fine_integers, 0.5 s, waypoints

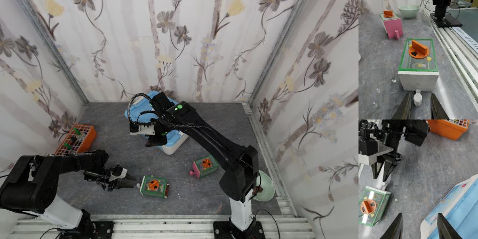R 300 67 234, 1 62 -78, 98 15 13, 45. L 176 146 74, -13 -92 -36, -99 14 0, 28. Camera -57 -60 803, 63 -1 -77, 0 -100 1
29958,6707,23384,-16711,-20354,-7167,4530,17620,14561,7355,13529,-15578,9216,2761

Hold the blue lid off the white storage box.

42477,3808,23960,-21947,-14290,-9393,4616,17629,14561,7358,13527,-15583,9218,2808
